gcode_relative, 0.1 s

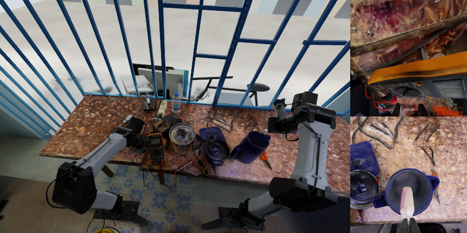R 330 -412 324, 45 -5 -89, -7 -100 3, 4. L 291 199 125, 23 -27 -93, 92 -25 30, 20. Camera -83 30 858, 65 2 -76, 6 -100 2

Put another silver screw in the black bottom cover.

T1 G91 G1 X-0.3 Y0.5 Z-0.3 A0.0 B0.1 C0.1 S2.3
T2 G91 G1 X-4.5 Y9.4 Z-11.9 A1.0 B2.3 C6.0 S20.6
